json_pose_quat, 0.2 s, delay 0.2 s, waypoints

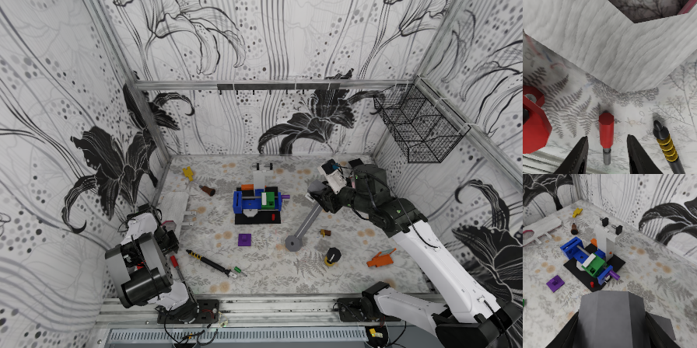R 286 -130 317, 65 54 -54, 65 -76 2, 57. L 184 412 47, -8 -4 -100, 57 -82 -1, 35. Camera -129 58 895, 64 0 -77, -1 -100 -1
{"right": {"position": [0.286, -0.130, 0.317], "rotation": [0.160, -0.820, -0.310, -0.454], "gripper": 0.057}, "left": {"position": [0.184, 0.412, 0.047], "rotation": [0.008, 0.954, 0.297, -0.042], "gripper": 0.035}}

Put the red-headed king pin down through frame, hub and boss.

{"right": {"rotation": [0.159, -0.821, -0.311, -0.452], "gripper": 0.016}, "left": {"position": [0.180, 0.412, 0.021], "rotation": [0.012, 0.953, 0.299, -0.048]}}
